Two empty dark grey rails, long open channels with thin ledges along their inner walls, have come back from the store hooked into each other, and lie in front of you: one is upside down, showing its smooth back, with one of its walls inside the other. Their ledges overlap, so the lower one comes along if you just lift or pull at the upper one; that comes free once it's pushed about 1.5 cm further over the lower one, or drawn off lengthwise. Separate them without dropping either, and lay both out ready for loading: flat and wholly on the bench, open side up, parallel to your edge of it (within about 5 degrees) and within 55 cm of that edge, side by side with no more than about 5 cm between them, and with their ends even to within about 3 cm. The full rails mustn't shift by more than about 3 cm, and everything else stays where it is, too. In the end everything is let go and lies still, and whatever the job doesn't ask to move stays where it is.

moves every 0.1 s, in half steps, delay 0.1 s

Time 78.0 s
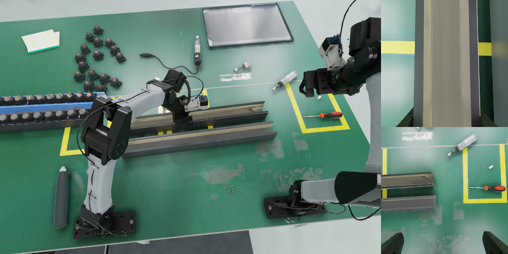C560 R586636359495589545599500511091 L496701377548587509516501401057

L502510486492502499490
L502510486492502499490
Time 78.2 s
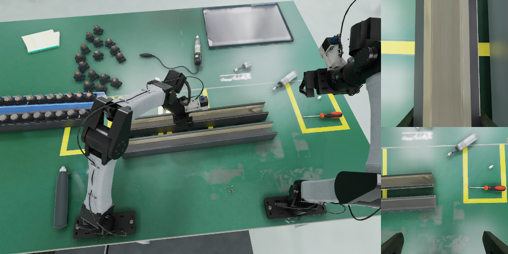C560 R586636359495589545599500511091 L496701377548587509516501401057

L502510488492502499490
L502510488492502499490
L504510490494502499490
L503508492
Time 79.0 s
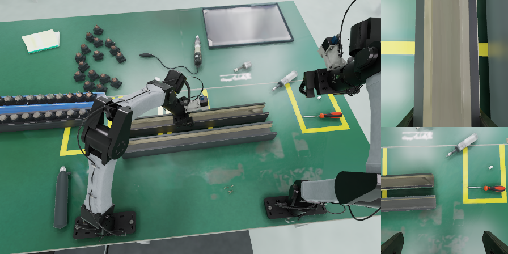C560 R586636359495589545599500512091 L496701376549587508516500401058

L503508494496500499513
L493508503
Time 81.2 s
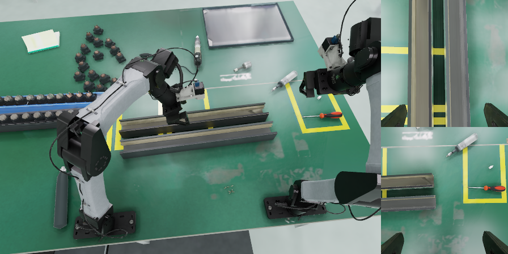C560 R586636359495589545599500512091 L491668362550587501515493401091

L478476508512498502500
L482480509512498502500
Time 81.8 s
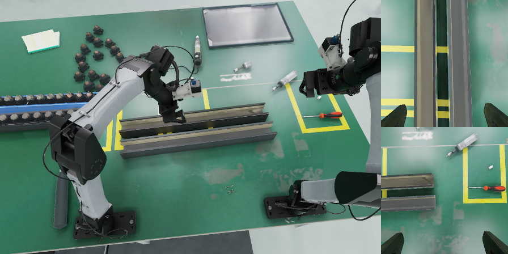C560 R586636359495589545599500512091 L488664362549587506515498401091

L502504502
L502504502
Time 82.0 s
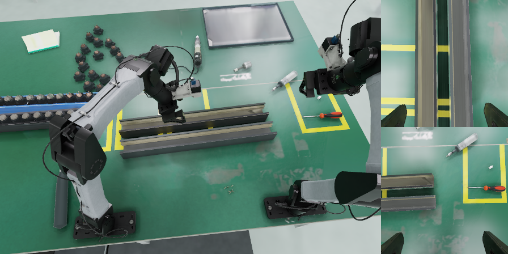C560 R586636359495589545599500512091 L488664363549587506515498401091

L502504502
L502502502
L502504500
L502504500
hold
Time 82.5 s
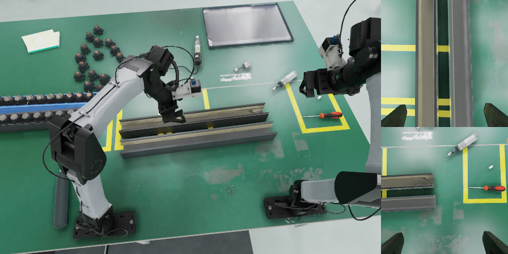C560 R586636359495589545599500512091 L488664363549587506515499401091

hold
hold
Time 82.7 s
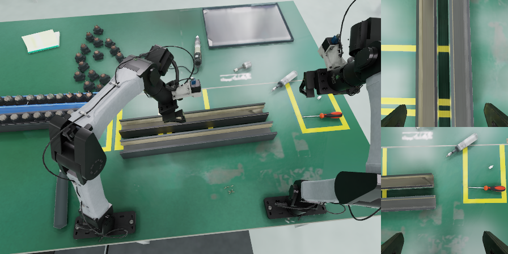C560 R586636359495589545599500512091 L488664363549587506515499401091

hold
hold
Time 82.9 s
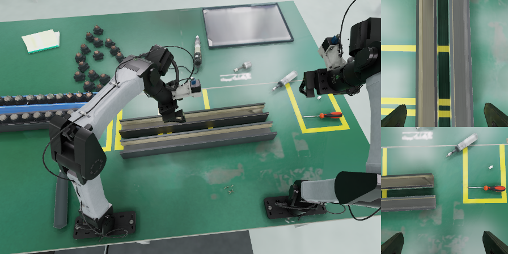C560 R586636359495589545599500512091 L488664363549587506515499401091

hold
hold
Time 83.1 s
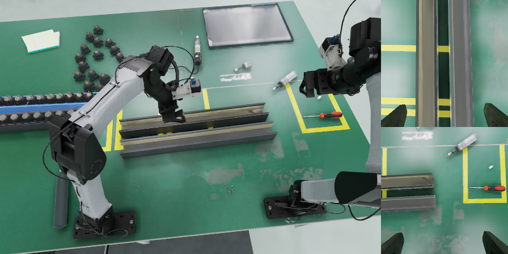C560 R586636359495589545599500512091 L488664363549587506515499401091

hold
hold
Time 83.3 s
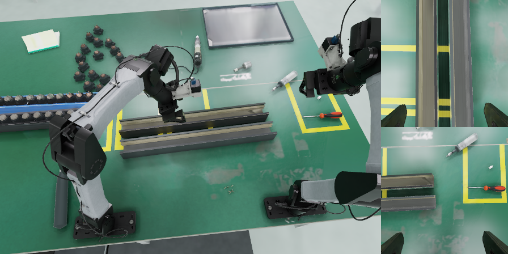C560 R586636359495589545599500512091 L488664363549587506515499401091

hold
hold
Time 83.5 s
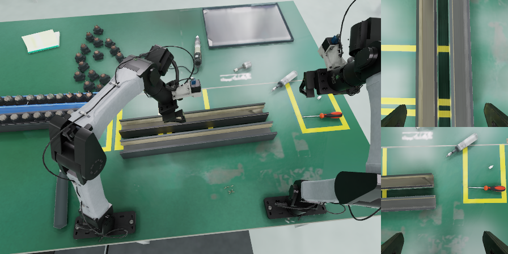C560 R586636359495589545599500512091 L488664363549587506515499401091

hold
hold
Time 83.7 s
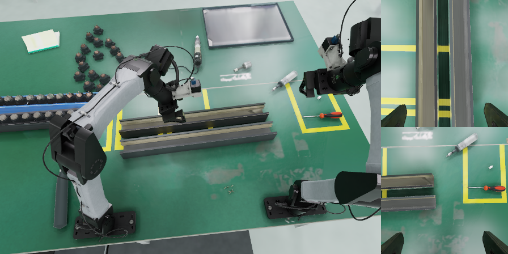C560 R586636359495589545599500512091 L488664363549587506515498401091

done
